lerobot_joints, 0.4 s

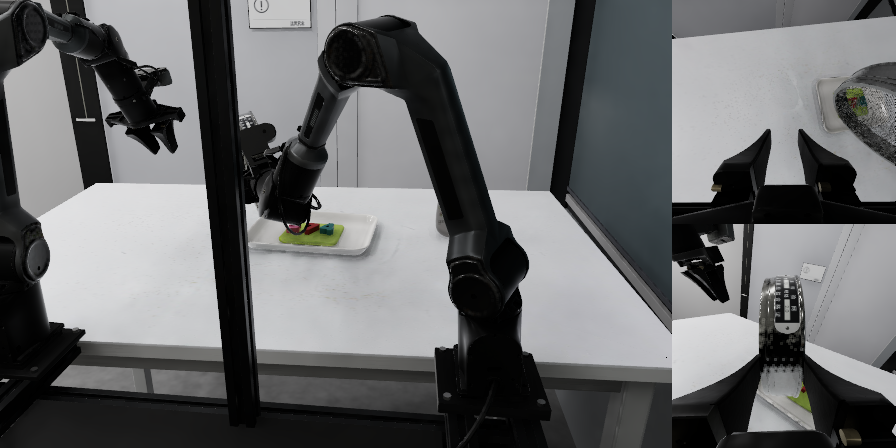R joints 64 111 -48 48 -61 -32, 331 47 172, 92 37 -12, 39 -89 25, 43. L joints 3 99 -80 -18 51 14, 429 270 196, 46 -20 -87, -21 -97 11, 35. Camera -580 -208 442, 92 13 -36, 13 -99 -1
{"right_j1.pos": 63.8, "right_j2.pos": 110.6, "right_j3.pos": -48.3, "right_j4.pos": 47.5, "right_j5.pos": -61.3, "right_j6.pos": -32.4, "right_grip.pos": 41, "left_j1.pos": 3.4, "left_j2.pos": 99.4, "left_j3.pos": -80.1, "left_j4.pos": -18.1, "left_j5.pos": 50.9, "left_j6.pos": 13.7, "left_grip.pos": 33}

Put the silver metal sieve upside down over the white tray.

{"right_j1.pos": 64.7, "right_j2.pos": 111.9, "right_j3.pos": -48.5, "right_j4.pos": 49.6, "right_j5.pos": -62.4, "right_j6.pos": 22.1, "right_grip.pos": 0, "left_j1.pos": 3.7, "left_j2.pos": 98.6, "left_j3.pos": -79.4, "left_j4.pos": -18.2, "left_j5.pos": 50.0, "left_j6.pos": 14.5, "left_grip.pos": 34}
